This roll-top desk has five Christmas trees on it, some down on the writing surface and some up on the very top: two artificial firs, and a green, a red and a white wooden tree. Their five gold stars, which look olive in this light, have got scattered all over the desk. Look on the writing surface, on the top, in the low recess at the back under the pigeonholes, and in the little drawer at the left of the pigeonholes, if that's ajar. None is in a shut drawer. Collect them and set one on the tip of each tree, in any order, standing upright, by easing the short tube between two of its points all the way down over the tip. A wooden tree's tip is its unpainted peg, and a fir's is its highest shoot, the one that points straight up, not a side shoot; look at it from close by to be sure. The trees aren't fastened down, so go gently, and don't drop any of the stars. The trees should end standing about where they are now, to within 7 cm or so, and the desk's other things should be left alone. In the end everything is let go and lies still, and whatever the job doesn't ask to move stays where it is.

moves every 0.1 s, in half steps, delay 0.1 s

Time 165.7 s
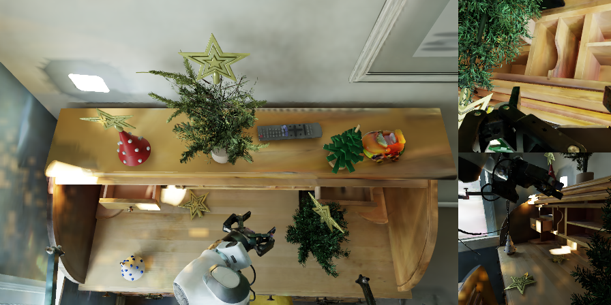C565 R510762313559552562421523557083e499680169

R432560527469482504500
R434564528469482506500
R434570530469480506500
R440568527471482506500
R440576527471480506500
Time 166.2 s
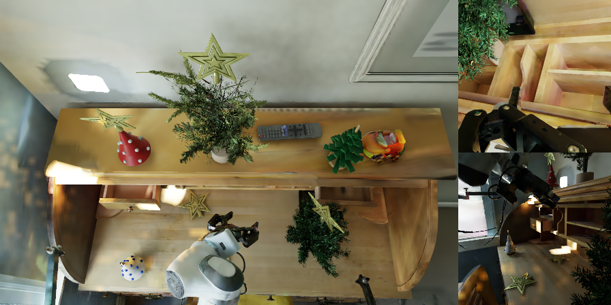C565 R497771317547566559413526541083e497680177

R440580527471480508500
R444580525473480509500
R446586525475480509500
R446590525475478509500
R449592524475478509500
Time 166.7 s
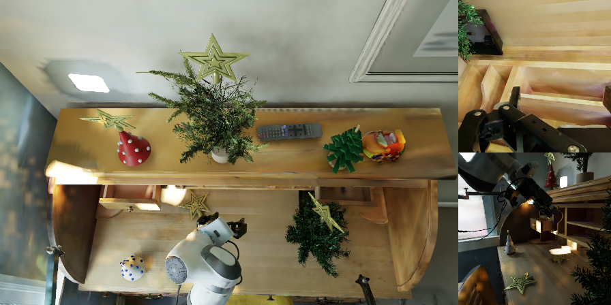C565 R485783321533578554406523525083e494681187

R449596524475478509500
R449598524475478509500
R451600524477478509500
R453604524479476509500
R452608526481476510500
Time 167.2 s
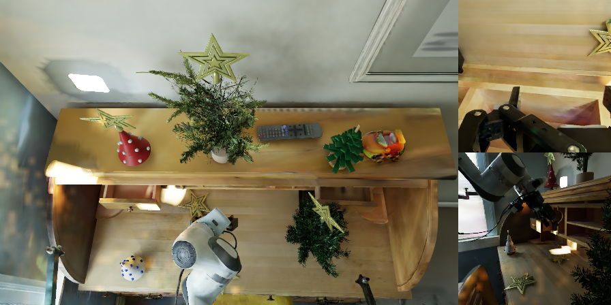C565 R475796325517586547402515508083e491684198

R454610526483474510500
R469586520487482504500
R467586522489482505500
R463588523491480505500
R454596526491476507500
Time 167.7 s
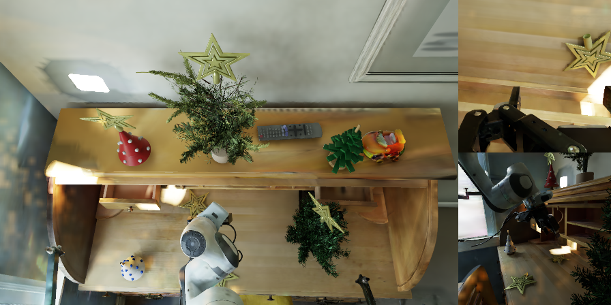C565 R468809330505589545401509494083e489689210

R467582518491482505500
R465588524493480505500
R460590529495478505500
R451596534497474508500
R461582523495480505500
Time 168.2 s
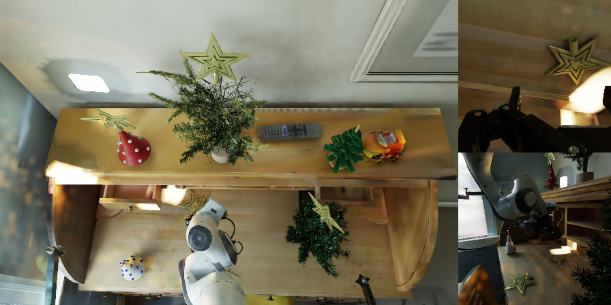C565 R461820336494589545402504480083e489696221

R460586529499480506500
R458582531501480504500
R456580531501478504500
R456578525501480504500
R465566518499484504500
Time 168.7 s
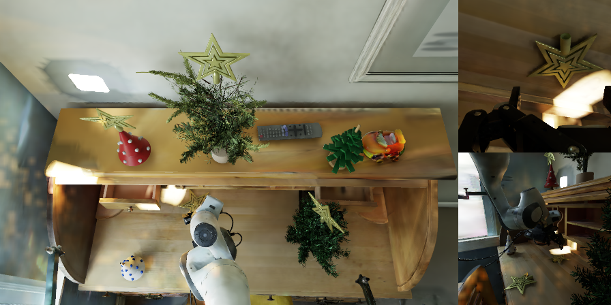C565 R455830342485587548405501469083e491704231

R470560514500486502500
R472552511498488500500
R473548507498488500500
R473546503498488500500
R476546501498488500500
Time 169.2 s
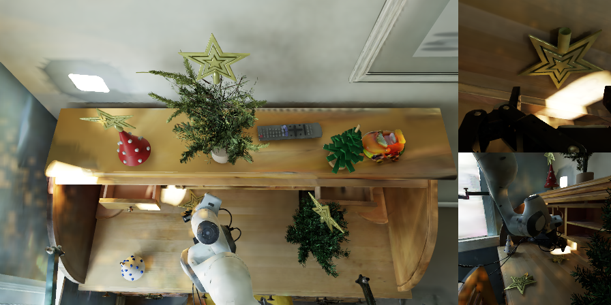C565 R452834347481585549407500464083e493710237

R480546499498490500500
R480546499498490500500
R478544497498490500500
R481540493496492499500
R483536490494492497500
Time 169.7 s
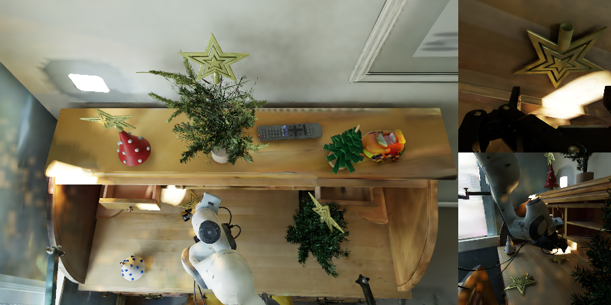C565 R451837349478583551408500461083e493713239

R486532486494494497500
R486530484494494497500
R486530482494496497500
R486532482494496497500
R490528485494496497500
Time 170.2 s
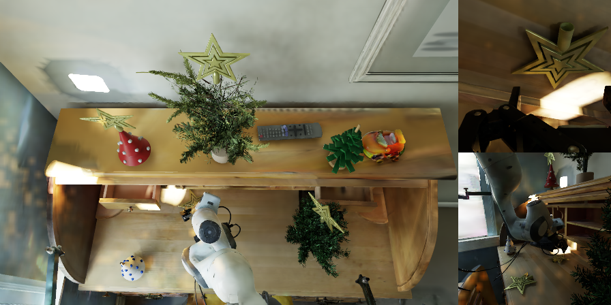C565 R450838349478584550409500459083e494714240

R491520489
R495510495
hold
hold
hold
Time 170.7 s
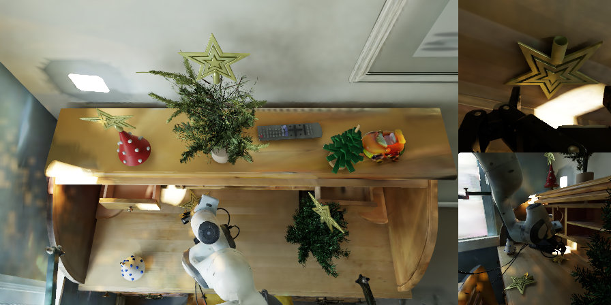C565 R449841347477584549409500458083e493716241

hold
hold
hold
hold
hold
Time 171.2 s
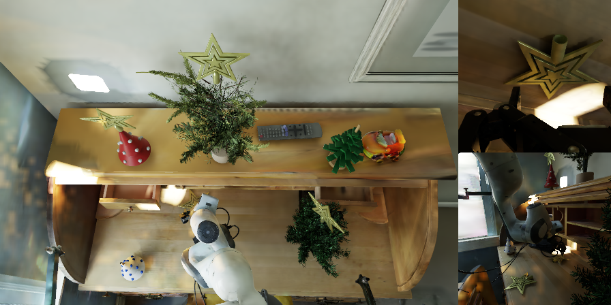C565 R449841348478585548409500458083e493716241

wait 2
R499514506
R496530512
R494530513
R492540517
R489542521
R491542523
R491540523
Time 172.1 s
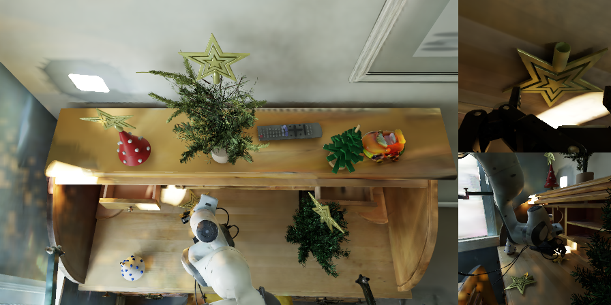C565 R448846349479585547409501458083e492719243

R491536521
R494532517
R494524515
R494522513
R494520511
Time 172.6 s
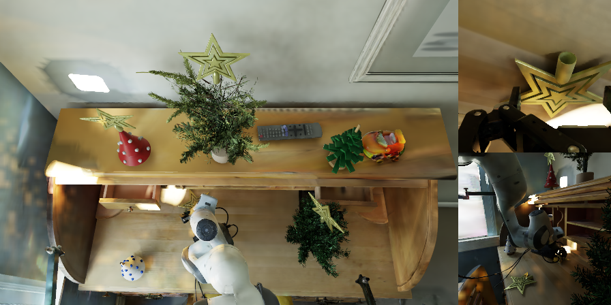C565 R448851350479586547409501458083e491723245

R495520509
R495518509
R497514510
R496510512503502504500
R496508512503502504500
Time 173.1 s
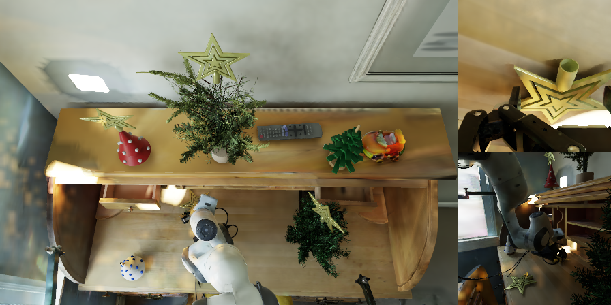C565 R448853350479586547409501458083e490725246

R497506510503502504500
R495506509
R497506508
R497506506
R499504504
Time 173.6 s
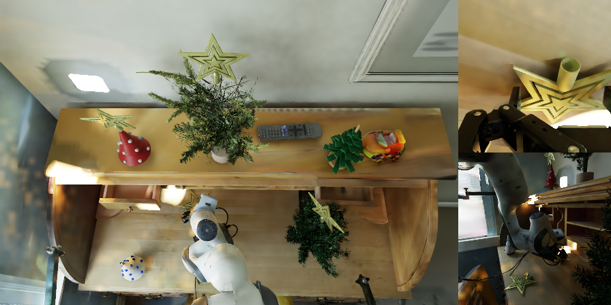C565 R447853351478585548409500459083e490726247

hold
hold
hold
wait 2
R498492500
R496486503
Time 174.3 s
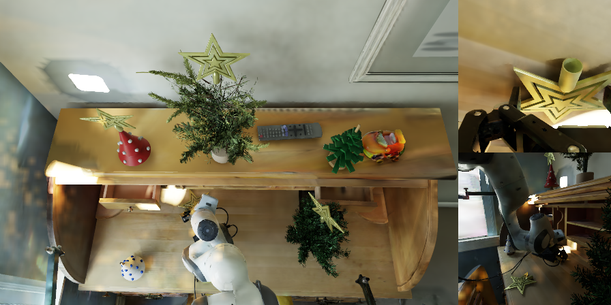C565 R447854352478585548409499459083e490726247

R496488501
R496490501
R498494498
R499496496
R499496496498500500460
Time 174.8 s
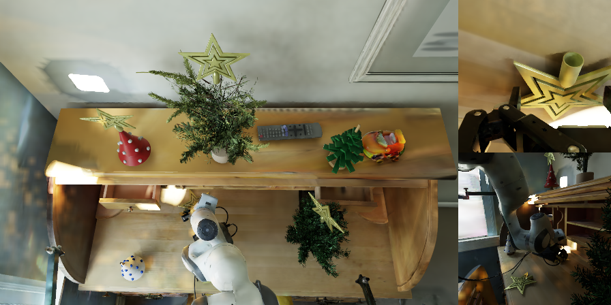C565 R447853352478584549409500459083e490726247

R499496496498500500460
R499486496498500500460
R501478494498500498460
R502476484496500498460
R505472478496500498460
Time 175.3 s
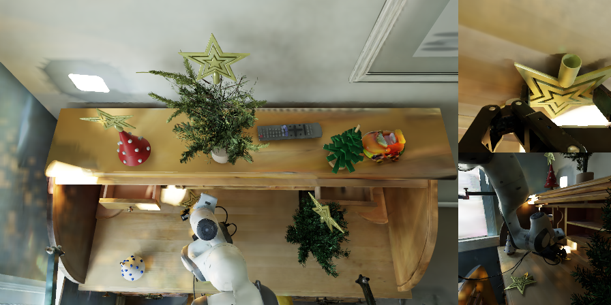C565 R446852353477584549409499459066e490725246

R504470466496500498460
R506468454
R506470440
R505472432
R507480416
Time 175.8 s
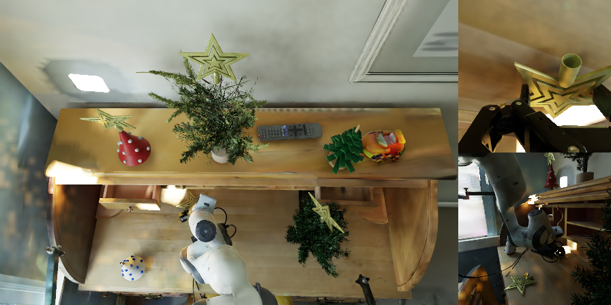C565 R446848349477585548409499458066e489722244

R508486408
R509488418
R510490425
R511490433
R510492439
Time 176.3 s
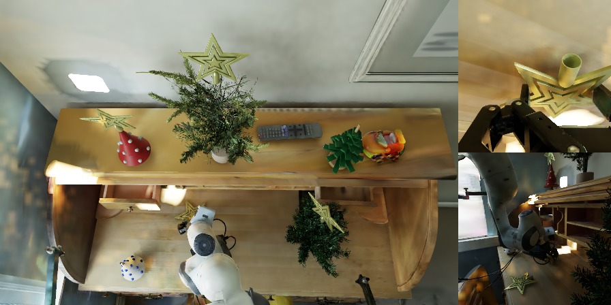C565 R445849337478585548410500457066e486717241

R509492447
R507490459
R506492467
R508494473
R507498475
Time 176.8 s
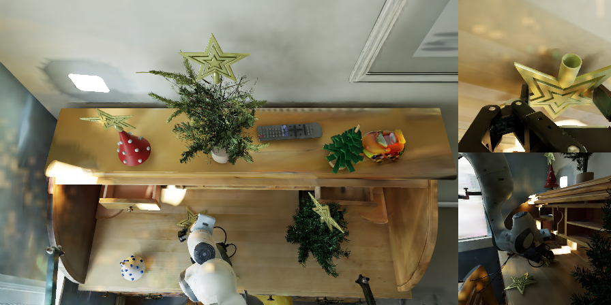C565 R446851332478585548410501457066e483715240

R505496478
R504500482
R504504486
R504502488
R504502488
